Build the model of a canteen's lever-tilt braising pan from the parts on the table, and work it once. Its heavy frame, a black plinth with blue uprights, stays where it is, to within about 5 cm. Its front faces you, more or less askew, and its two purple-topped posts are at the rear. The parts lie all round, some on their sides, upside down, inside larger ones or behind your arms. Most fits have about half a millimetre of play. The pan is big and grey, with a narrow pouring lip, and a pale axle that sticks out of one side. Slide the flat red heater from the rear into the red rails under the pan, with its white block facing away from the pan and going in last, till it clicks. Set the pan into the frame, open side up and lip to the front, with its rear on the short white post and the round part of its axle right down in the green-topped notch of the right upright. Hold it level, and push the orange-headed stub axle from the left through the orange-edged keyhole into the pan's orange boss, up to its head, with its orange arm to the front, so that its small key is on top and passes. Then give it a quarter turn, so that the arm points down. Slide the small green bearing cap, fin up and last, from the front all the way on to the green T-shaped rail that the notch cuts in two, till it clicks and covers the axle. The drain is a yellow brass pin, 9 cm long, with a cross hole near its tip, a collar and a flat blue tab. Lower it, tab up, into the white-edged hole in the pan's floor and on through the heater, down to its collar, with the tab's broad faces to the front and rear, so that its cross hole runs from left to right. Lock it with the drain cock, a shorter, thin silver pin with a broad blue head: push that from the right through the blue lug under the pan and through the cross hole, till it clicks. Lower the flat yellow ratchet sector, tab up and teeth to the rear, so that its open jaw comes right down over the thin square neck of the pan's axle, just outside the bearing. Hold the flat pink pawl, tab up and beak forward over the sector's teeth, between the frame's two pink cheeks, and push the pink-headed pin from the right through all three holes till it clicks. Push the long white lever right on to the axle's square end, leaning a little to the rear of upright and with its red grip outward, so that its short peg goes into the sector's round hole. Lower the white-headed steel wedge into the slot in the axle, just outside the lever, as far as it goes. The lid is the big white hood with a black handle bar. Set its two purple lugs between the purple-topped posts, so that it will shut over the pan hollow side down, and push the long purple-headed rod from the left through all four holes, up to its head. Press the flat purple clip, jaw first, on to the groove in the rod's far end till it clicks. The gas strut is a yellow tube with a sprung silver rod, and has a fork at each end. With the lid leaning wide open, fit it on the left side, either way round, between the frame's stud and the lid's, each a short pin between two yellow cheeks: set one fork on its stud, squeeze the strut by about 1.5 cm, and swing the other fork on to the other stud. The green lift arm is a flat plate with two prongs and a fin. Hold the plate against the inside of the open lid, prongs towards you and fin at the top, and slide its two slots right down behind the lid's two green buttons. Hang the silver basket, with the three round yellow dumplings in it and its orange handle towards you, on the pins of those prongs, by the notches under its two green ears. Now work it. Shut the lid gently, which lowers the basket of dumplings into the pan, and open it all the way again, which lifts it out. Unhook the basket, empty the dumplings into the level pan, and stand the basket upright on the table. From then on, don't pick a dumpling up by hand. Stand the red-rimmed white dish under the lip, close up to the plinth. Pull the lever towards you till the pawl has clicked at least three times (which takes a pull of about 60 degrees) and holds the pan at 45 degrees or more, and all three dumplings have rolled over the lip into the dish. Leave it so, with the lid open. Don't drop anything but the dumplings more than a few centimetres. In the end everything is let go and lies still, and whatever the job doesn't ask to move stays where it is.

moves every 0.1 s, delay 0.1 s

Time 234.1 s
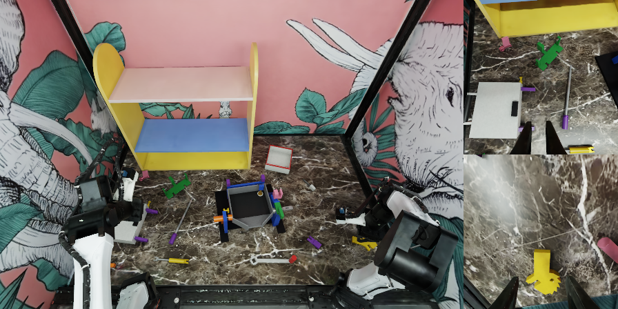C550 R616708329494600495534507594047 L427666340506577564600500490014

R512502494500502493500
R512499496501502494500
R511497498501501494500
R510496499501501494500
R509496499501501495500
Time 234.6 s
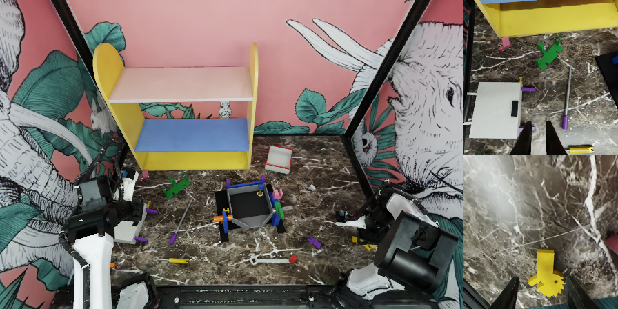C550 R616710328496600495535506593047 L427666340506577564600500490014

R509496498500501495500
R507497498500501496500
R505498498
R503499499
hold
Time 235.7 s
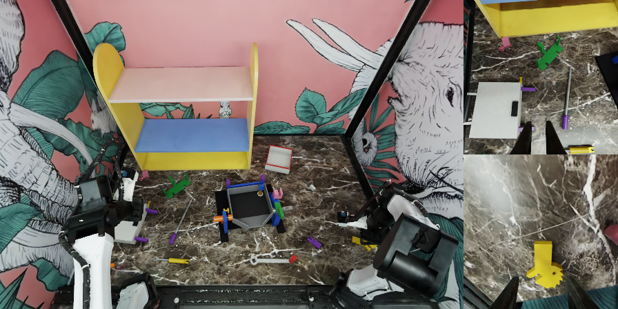C550 R619710327500600495536504593047 L427666340506577564600500490014

R499516503505500500500
R500510506505500500500
R500508507505499500500
R499507507504499500500
R498509505503499501500
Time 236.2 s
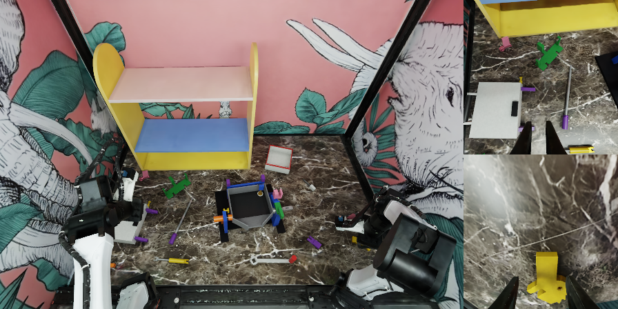C550 R619715326502600498537501593047 L427666340506577564600500490014

R498510504503499502500
R497511504502499502500
R497510504
R497508503
R496506503500499503500
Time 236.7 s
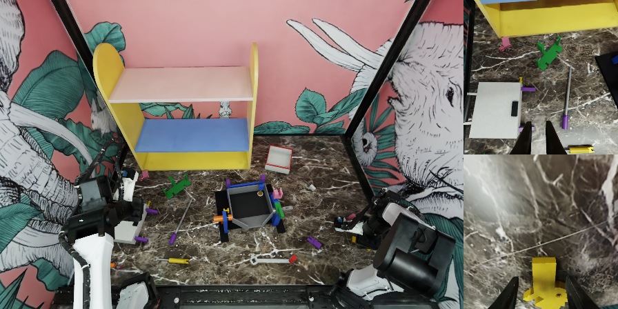C550 R619717327504600500537498593047 L427666340506577564600500490014

R495506502500499503500
R495506501500499503500
R495506501500499503500
R495504500499499503500
R496502501
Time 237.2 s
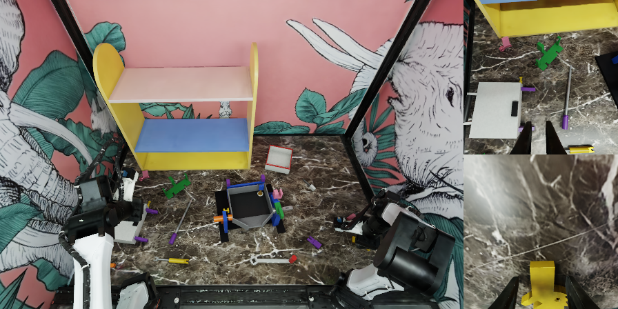C550 R619718327502600500537499593047 L427666340506577564600500490014

R498501501
hold
hold
hold
hold
R500499500500500500460
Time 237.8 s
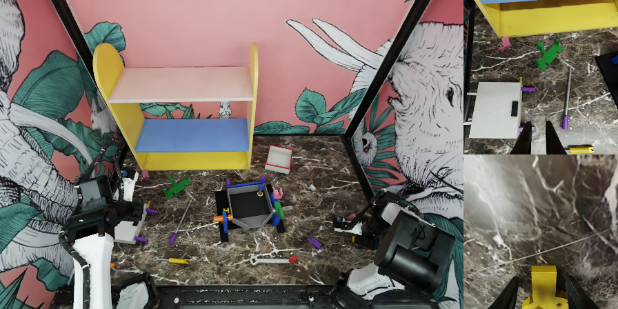C550 R618719327501600500537500593047 L427666340506577564600500490014

R500499500500500500460
R500499500500500500473
R500499500500500500479
R500499500500500500479
R500499500500500500479
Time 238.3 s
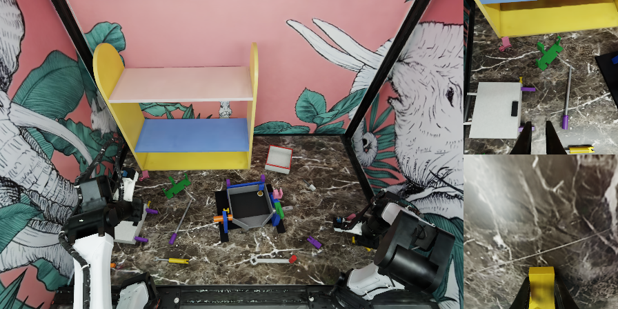C550 R618719327501600500537500593022 L427666340506577564600500490014

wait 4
R498494497499500501490 L515500502496503494517
R496489494498500502490 L530500504491507487517
R491476497499498503490 L543498506487510483509
R487466501502495503490 L547494507485511481500
R488469503503495503490 L536494502488508486500
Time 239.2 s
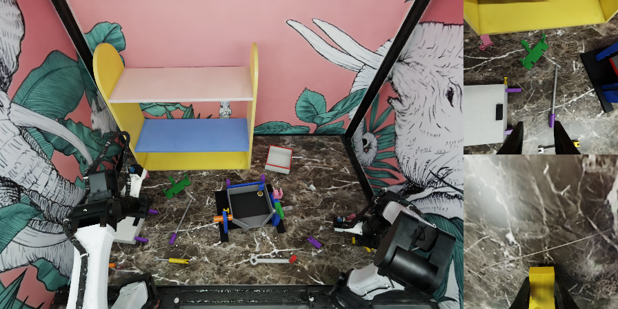C550 R617715326499600498537502593022 L435667343519580556598489482030

R479472506506491504490 L535493498488506487500
R470475507508488506490 L536492496488507488500
R468477509509487506490 L536493498487507488500
R466473510511486506490 L537495497485507488500
R465472509512485507490 L539495495484507489500
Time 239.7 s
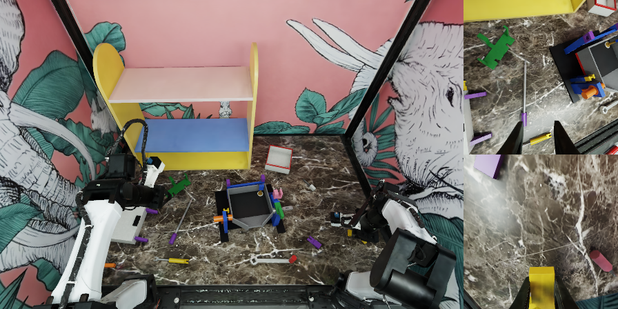C550 R609705330494600507525495597022 L449666345537583540592471474030

R466474508511486507490 L538494494485507490500
R464473505512485507490 L540494492483507490500
R462473503512484507490 L541495490480507490500
R467477502511486506490 L537496490482506491500
R466476499511486507490 L538497487481506492500
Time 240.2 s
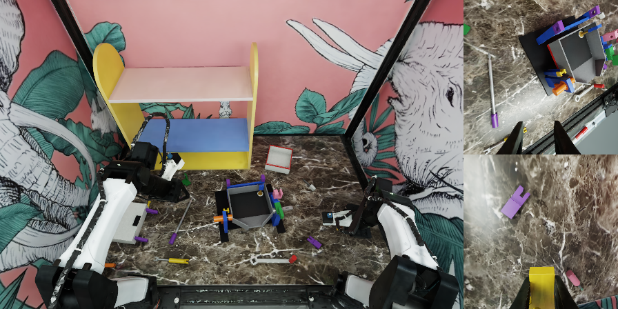C550 R596696331484597518507483598022 L464666345550584520585456470030

R465476498511485507490 L539497484479506493500
R469478498510486506490 L536495485481506494500
R468477497511485506490 L537496483480506495500
R467477495511485506490 L537497480478506497500
R470479495510486506490 L534496481480505497500
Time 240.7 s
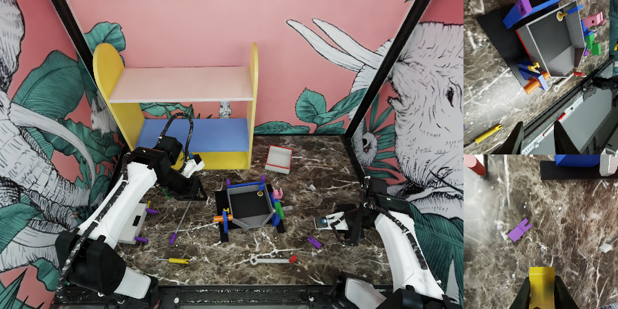C550 R584688330473593524491472596022 L479666342557582498579445472030

R470479495511485506490 L535498479479505498500
R471480495511485506490 L535499476478505499500
R473482495511486505490 L533497476479505500500
R472483495511485505490 L534498474478505501500
R472485495512485504490 L533499472477504502500
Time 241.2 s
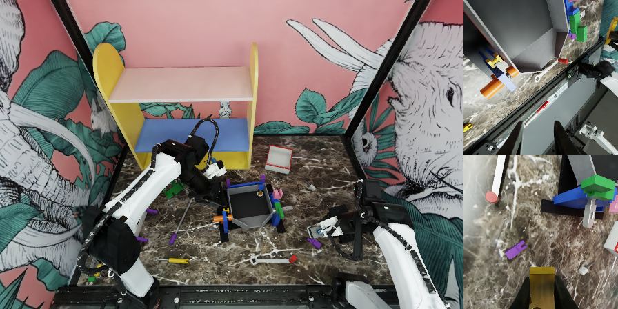C550 R573682326463588528475461589022 L494667337557578476575438476030

R474487496511485504490 L531499473478504503500
R475489498512485504490 L531501471479505504500
R475492500512485504490 L532503471480505505500
R475494502512486503490 L530503472482505505500
R470496502514484504490 L527509470484504505500
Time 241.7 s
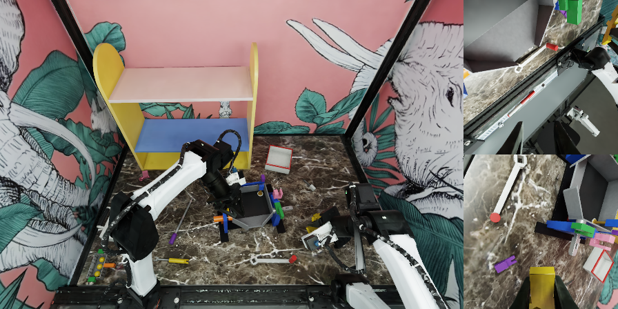C550 R563678323454584528460452578022 L508669329552573456574436481030

R466496503515482504490 L524514468486503505500
R474497505512487504490 L515511476490501504500
R472497507513488505490 L508509484492500504500
R468498507515487505490 L501506494493498503500
R458500502516483506490 L499504496494498503500
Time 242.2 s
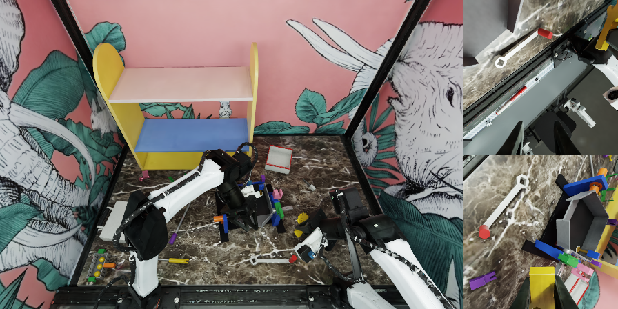C550 R552678320445579526445442560022 L517672320548570448575436482030

R455499502517483506490 L498504496494499503500
R469497508514491505490 L497504495494499503500
R469496507514492507490 L497504495494499503500
R466495505515492508490 L496502496495500503500
R470497503513493507490 L497500497497500502500
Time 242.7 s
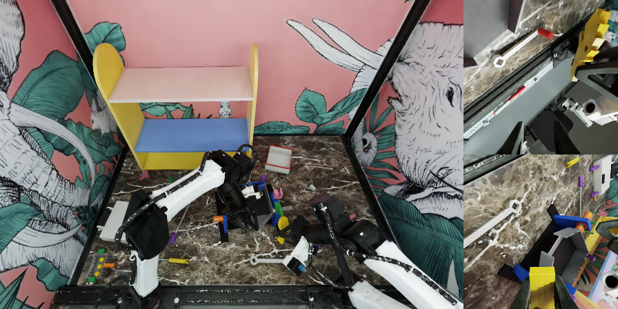C550 R537680316434573520436432536022 L517674320547569445576436486030

R469497497511492507490 L498499499
R470497495510492508490 L499498500
R469500490509491508490 L500498501
R477499496508495507490 L500498501
R481496499507497507490 L500498501
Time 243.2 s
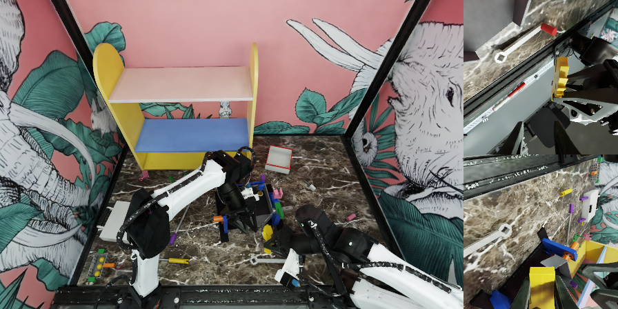C550 R528682309429569513434428520022 L516674319546568444577437487030

R483495499507498507490 L501498501
R483497496506497506490 L501498501
R485497496505497506490 L501498501
R486496499505499506490 L501498501
R488496501505500506490 L501498501
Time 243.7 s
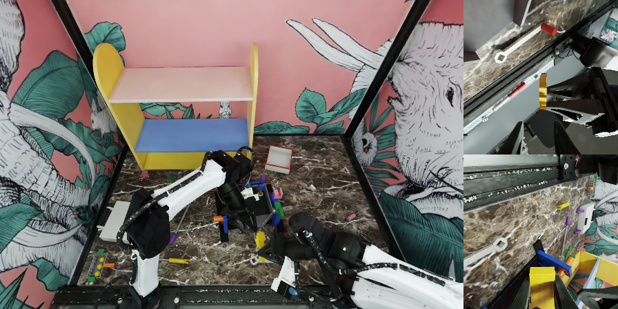C550 R523683304426567508434426513022 L516674319546568444577437487030

R488496501504500506490
R489496501504500506490
R488496501504500506490
R489497501504500505490
R491496504504501505490
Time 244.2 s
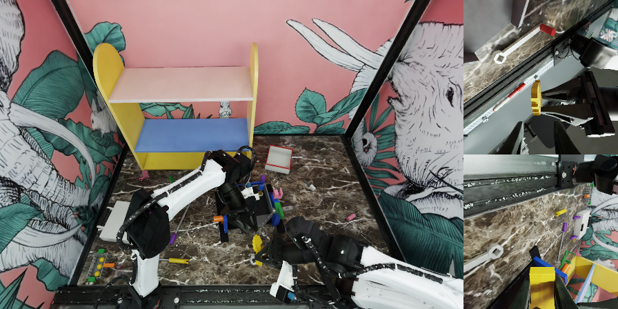C550 R521683301425566506435425509022 L516673319547569444576437487030

R493495506503502505490
R494495507503503505490
R494496507503503505490
R495496507503503505490
R495495506503502504490
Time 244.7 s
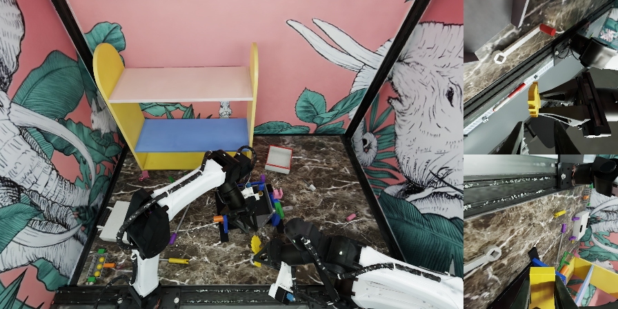C550 R520684301424565507435424508022 L516673319547569444576437487030

R496493504502501504490
R497494503502501503490
R498496501
R500498501
hold
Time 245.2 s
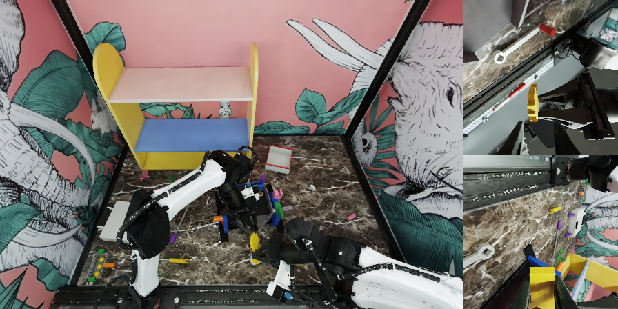C550 R519682303422562510439421508022 L516673319547569444576437487030

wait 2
L502507496498499501500
L504512493497499501500
L505516491496498501500
L504517489495498502500
L504511490496498501500
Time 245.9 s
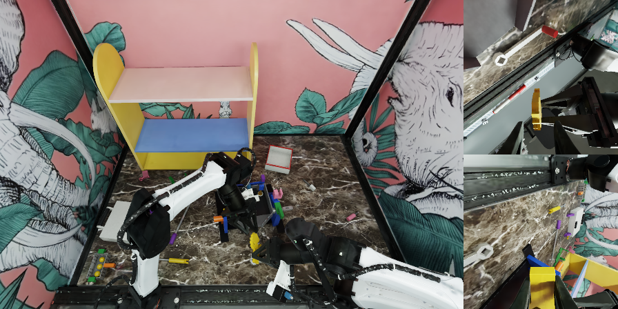C550 R519682303422562510439421508022 L517676319547568444577437488030

L505508491497499500500
L505507491497499500500
L504508490497499500500
L504508489497499500500
L504508490497499500500
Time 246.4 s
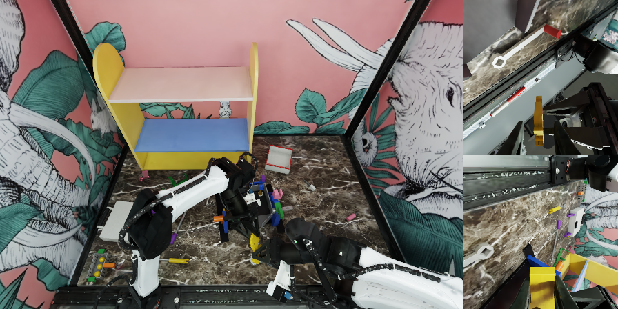C550 R519682303422562510439422508022 L518680317546568443578438489030

L503505491
L502502493
L501501494
L500500494
L500500494
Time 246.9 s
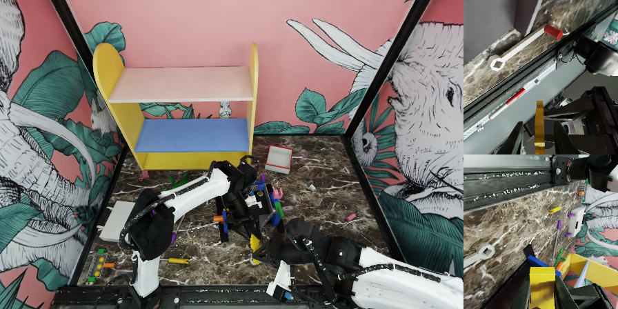C550 R519683303422562509438422508022 L519681316547567443577437489030

L499500493
L499500494
L500499496
hold
hold
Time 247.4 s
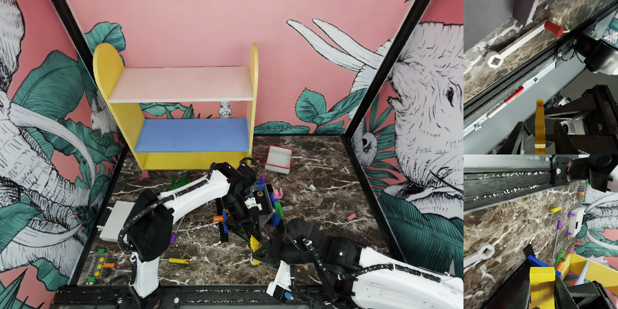C550 R519683303422562509438422508022 L519681315547566442577437491030

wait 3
L500500503
L500499506499500501500
L500498507
L500498506
L501501505
L500503504
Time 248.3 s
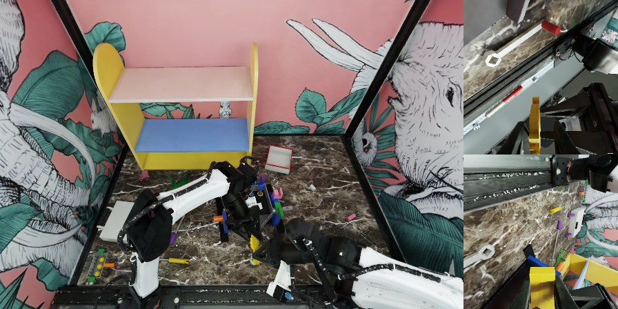C550 R519682303422562509438422508022 L520680315547566442577437491030

L501503504
L501503504
L501504504
L500504503
L499503502
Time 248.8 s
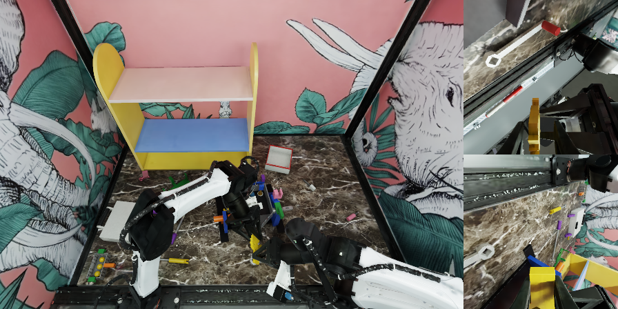C550 R519682303422562509438422508022 L520680315547566441577437491030

hold
hold
hold
hold
L500500501500500500470
L500500500500500500470
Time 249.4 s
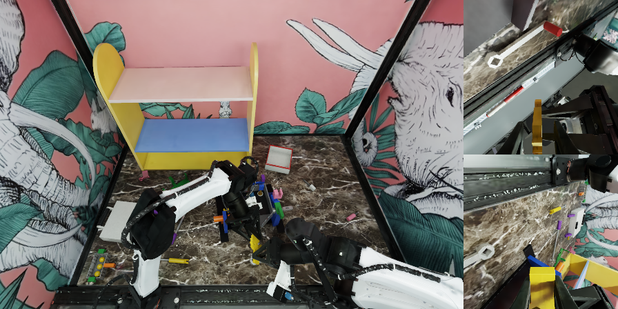C550 R519682303422562509438422508022 L520681316546566441578438491021

L500500500500500500489
L501499500500500499493
L501499500500500499493
L501499500500500499493
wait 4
R499500500500500500514
R499501500500500500510
R500501500500500500508
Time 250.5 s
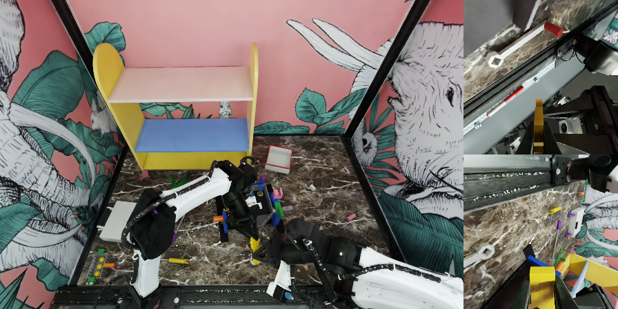C550 R519682303422562509438422508027 L520681316546566441578438492008

hold
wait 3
L501499508500497502494
L502497516499494503494
L503495523499491503494
L502496524498490504494
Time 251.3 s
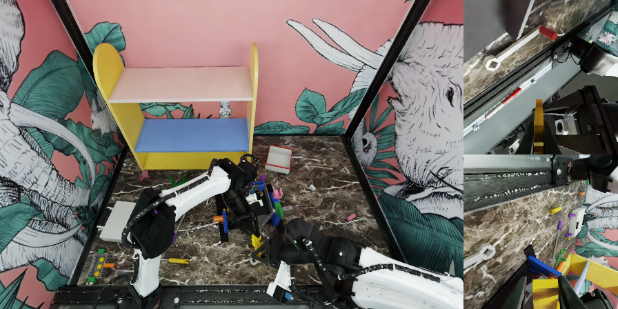C550 R519683302422562509438422508031 L521679319549566443577436493008

L499493523497488504494
L498489524496486504494
L492478521496484501493
L489468517497482498494
L488466510498484496494
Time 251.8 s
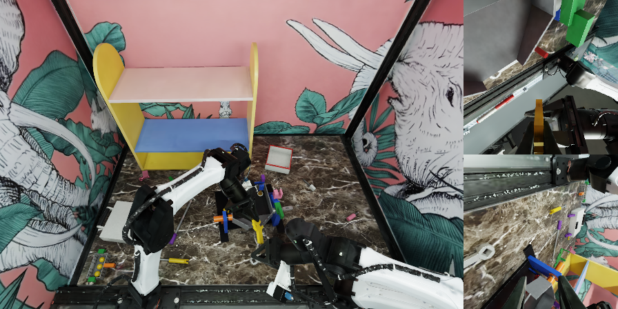C550 R519683303422562509438422508031 L520675329557565451577437506008

L483458505501484493493
L477458502502484492493
L479469501501486494493
L474477496500486495493
L470485490499486495493
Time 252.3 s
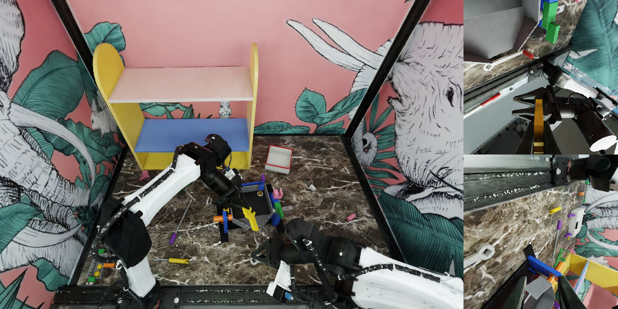C550 R519683303422562509438422508031 L511661332572561466569430520008

L469490487498487495493
R511496498499500498500 L480490492500491496493
R521492496498501497500 L494492497501496497493
R522492496498500497500 L501498499
R516487499494507499500 L501501499
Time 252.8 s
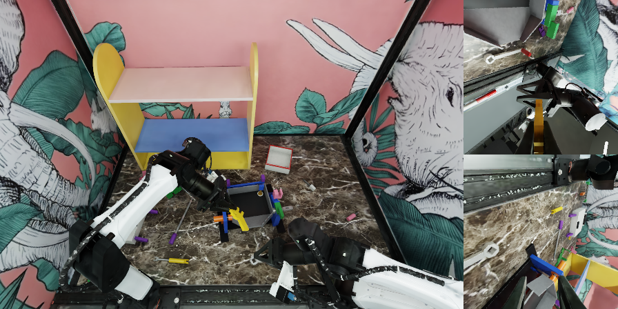C550 R523682302423563510438422509031 L503657329577558474564428528008

R509485502489513500500 L501501499
R505483505485519502512 L501502499
R504485508483524502512 L501502498
R503488509482526502508 L500502498
R501490509481527503500
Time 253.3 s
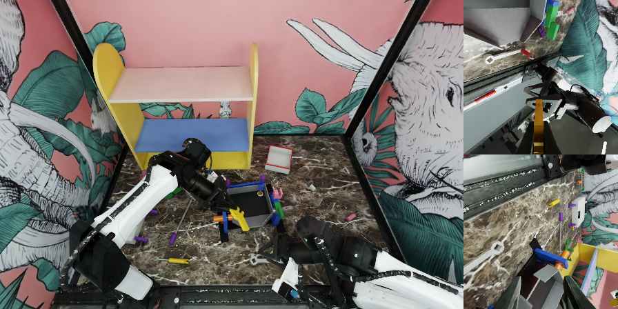C550 R525678303423563513442423527043 L503658330577558474564428529008

R501489510481528504500
R500488511481529505500 L500498499
R499486511482529506500 L500498499
R499485511482529506500 L500498499
R499485512483529507500
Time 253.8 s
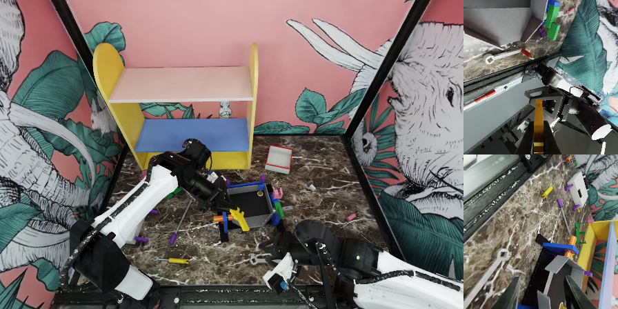C550 R524676304425563520458431558043 L503658330577558474563428529008

R499486512483529507500
R500486512483528508500
R499485511483528509500
R500487510488522507500
R501488508493515505500
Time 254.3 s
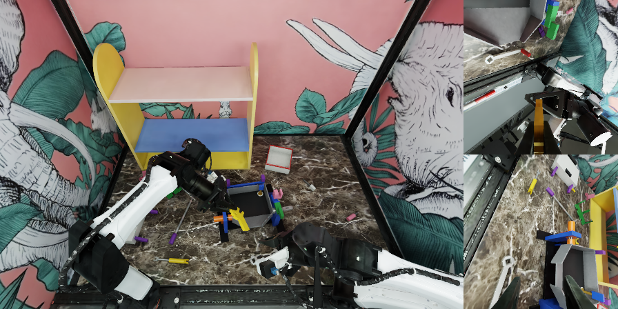C550 R523674305428563528482443580043 L503658329577558474563428529008

R501490507497510503500
R501490506499507502500
R501490505500505502500
R500490505501504502500
R500491504501503501500
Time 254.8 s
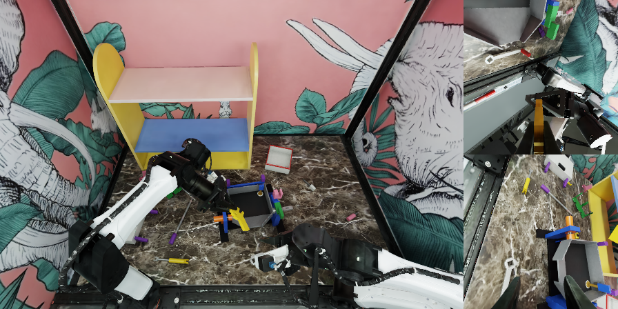C550 R523673307428562532491447584043 L503658329577558474563428529008

R500495503
R500498501
hold
hold
hold
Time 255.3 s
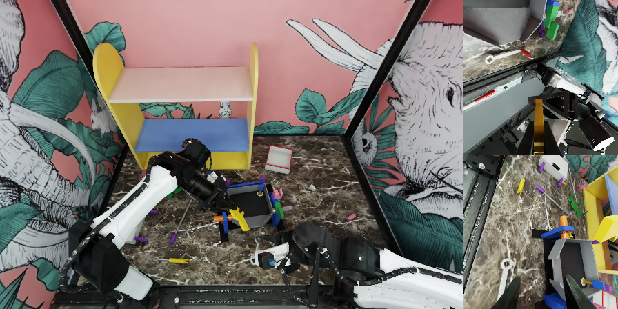C550 R523671307429562533493446584043 L503658329577558474563428529008

hold
R499498501496506503500
R499496502491512506500
R498494503488517509500
R498491505486520511500
R498489505485522512500
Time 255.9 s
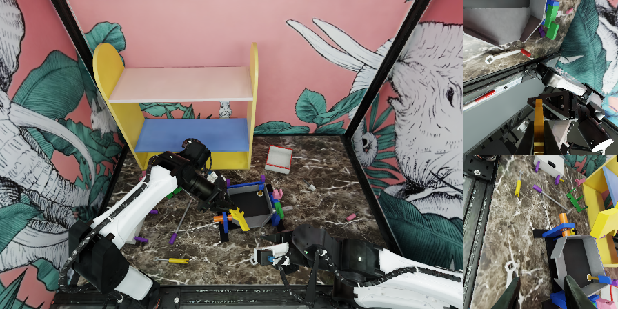C550 R523671307430561536506455589043 L503658329577558474563428529008

R497488506485523513500
R498488506485523514500
R499489507485523514500
R499489507485524515500
R498488507486523516500
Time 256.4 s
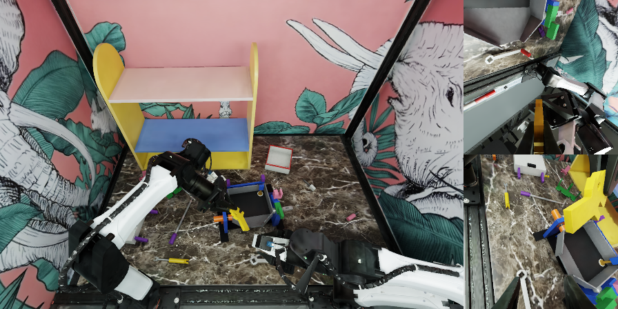C550 R522668308431560542531472591043 L503658329577558474563428529008

R498487506486523516500
R498485507486523517500
R498484507486523518500
R499485507486523519500
R500485506487522519500
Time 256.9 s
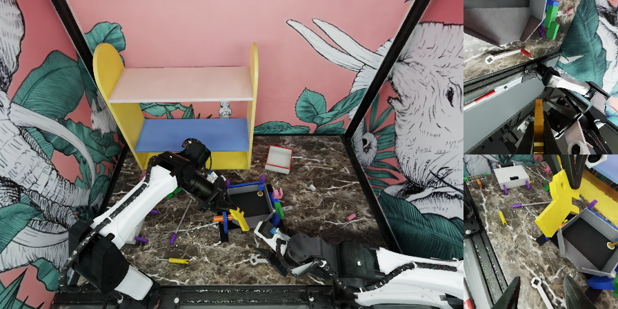C550 R520665308433557548556495583043 L503658329577558474563428529008

R499485506487522519500
R498483506487522520500
R499483507487522520500
R500484507487521521500
R500484506488521521500
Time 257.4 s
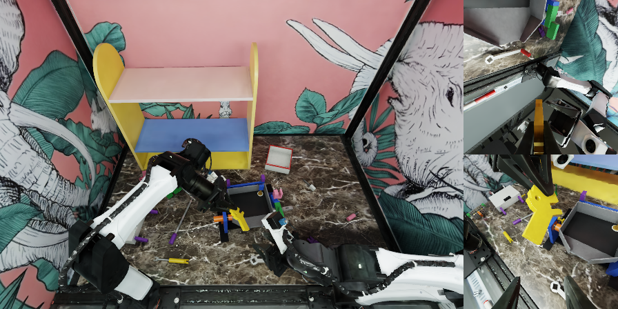C550 R520661308434552555573524564043 L503658329577558474563428529008

R500484505488520522500
R499482505488520522500
R500481506488520523500
R500481506488520523500
R499483504489517521500
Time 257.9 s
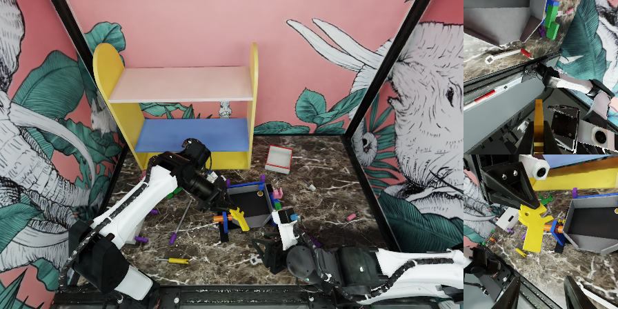C550 R519657308435547560576547545043 L503658329577558474563428529008

R498485503491514519500
R496489506494511515500
R495493509497508511500
R494496511498506507500
R494498512499505505500
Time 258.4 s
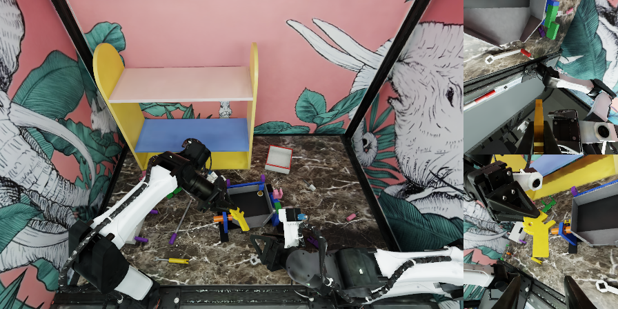C550 R517654309435542564570565529043 L503658329577558474563428529008

R495500512499505504500
R494501510499503504500
R495501507500502504500
R496502505
R498504503
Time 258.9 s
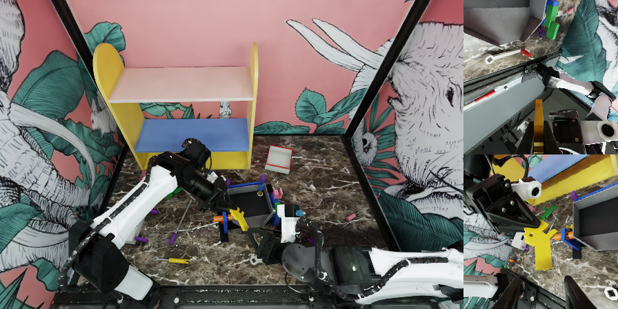C550 R516653312436540566569568525043 L503658329577558474563428529008

R499506503
R500507502
R500507502
R500506502
R500504502
